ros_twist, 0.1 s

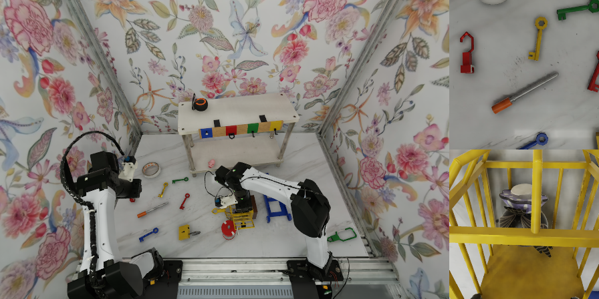R 233 -48 82, 0 -19 -98, 100 9 -2, 54. L 236 374 222, 40 -1 -91, -1 -100 1, 28. Camera -110 31 878, 64 1 -77, 0 -100 -1

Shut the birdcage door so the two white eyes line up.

right_twist: {linear: {x: 0.017, y: 0.017, z: 0.102}, angular: {x: 0.10, y: -0.11, z: 0.00}}
right_gripper: {position: 0.053}
left_twist: {linear: {x: 0.000, y: 0.000, z: 0.000}, angular: {x: 0.00, y: 0.00, z: 0.00}}
left_gripper: {position: 0.029}
